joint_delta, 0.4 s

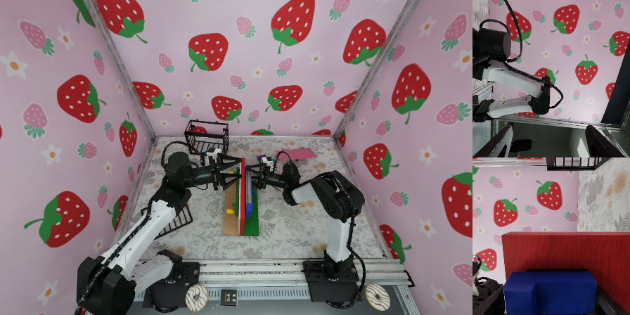R joints 25 115 45 70 -48 90, 366 1 159, 30 95 1, 0 1 -100, 79. L joints -23 62 49 13 55 -98, 242 53 369, 21 -98 1, 14 4 99, 70. Camera -117 65 878, 62 -1 -78, -1 -100 0

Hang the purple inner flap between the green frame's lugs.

R487495492495494501512 L500500500500500500501
